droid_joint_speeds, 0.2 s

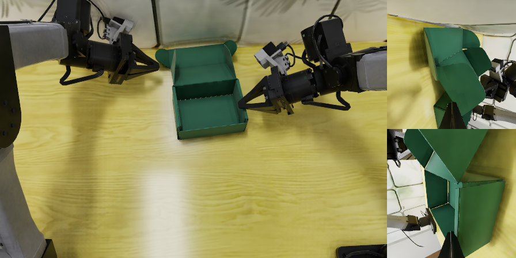R joints 17 108 58 -13 -57 27, 321 -64 70, 0 87 -49, 4 -48 -87, 0. L joints -5 123 79 -22 60 -23, 428 127 65, 11 -88 -47, 1 -47 88, 0. Camera 5 65 635, 42 -3 -91, -5 -100 1

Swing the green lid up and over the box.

[0.00, 0.00, 0.00, 0.00, 0.00, 0.00, 1.00, -0.05, 0.00, -0.29, 0.31, -0.03, -0.09, 1.00]
